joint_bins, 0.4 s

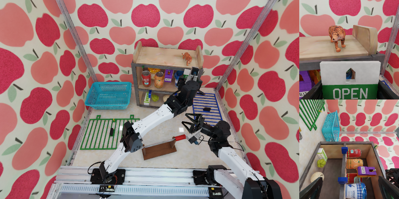R joints 6 57 20 39 -58 -90, 264 -147 235, 49 87 0, -1 0 100, 93. L joints -57 132 141 -8 -42 2, 442 -158 405, 97 -25 0, -25 -97 -4, 76. Camera -94 55 867, 62 1 -78, 2 -100 0

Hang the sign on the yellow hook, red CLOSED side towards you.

128 128 128 128 128 128 255 126 122 119 127 129 128 99
